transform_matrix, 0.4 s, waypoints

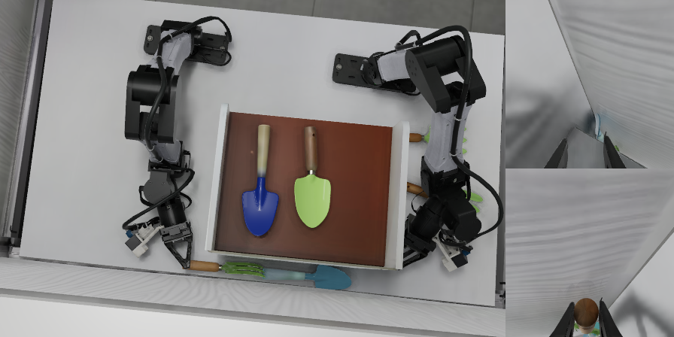R 510 -138 48, 90 42 -14, -12 -8 -99, 21. L 430 329 65, 78 -31 -54, 51 -17 84, 31. Camera 484 9 1367, -15 -2 -99, -16 99 0
right matrix: 0.424 -0.117 0.898 0.510 -0.905 -0.084 0.416 -0.138 0.027 -0.990 -0.141 0.048; gripper: 0.021
left matrix: 0.353 0.512 0.783 0.430 0.935 -0.166 -0.313 0.329 -0.030 0.843 -0.537 0.065; gripper: 0.031

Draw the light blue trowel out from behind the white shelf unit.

right matrix: 0.397 -0.121 0.910 0.510 -0.918 -0.077 0.390 -0.108 0.023 -0.990 -0.141 0.053; gripper: 0.000
left matrix: 0.354 0.504 0.788 0.431 0.935 -0.167 -0.313 0.329 -0.026 0.847 -0.530 0.066; gripper: 0.030
